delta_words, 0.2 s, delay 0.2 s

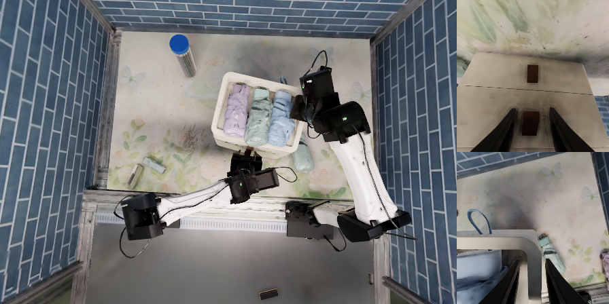R 228 666 216, 7 90 43, 97 4 -24, 37. L 64 802 84, 12 77 63, -99 5 12, 50. Camera 926, -1 99 11, 100 1 0

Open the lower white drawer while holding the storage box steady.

R close 13 L up 3 away 1 tipaway 0 close 13
